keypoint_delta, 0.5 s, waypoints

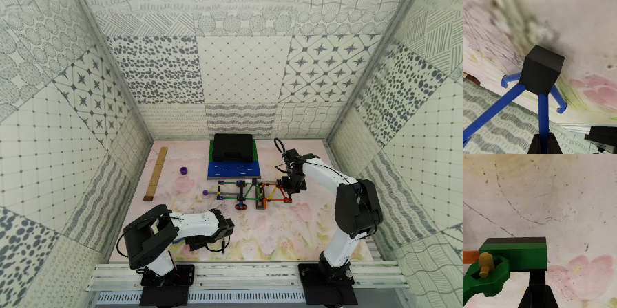R 273 797 426, 1 100 2, 100 0 -4, 10. L -203 815 234, -68 71 20, 19 42 -89, 7. Camera 877, -1 77 64, 100 1 0

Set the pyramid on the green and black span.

R500500500510500500490500500 L505424532546530508545538496
